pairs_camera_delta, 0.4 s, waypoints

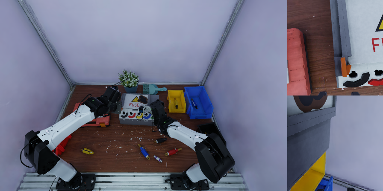R 92 44 860, 7 -48 87, -5 -88 -48, 25. L -164 66 818, 9 4 100, 99 11 -9, 27. Camera 877, -1 -64 -77

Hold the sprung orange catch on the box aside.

R: position x=-42 y=+11 z=-32 rotation rx=+10.3 ry=-2.3 rz=-0.7 grip=-1 | L: position x=+0 y=+0 z=+0 rotation rx=+0.1 ry=+0.2 rz=+0.0 grip=-1
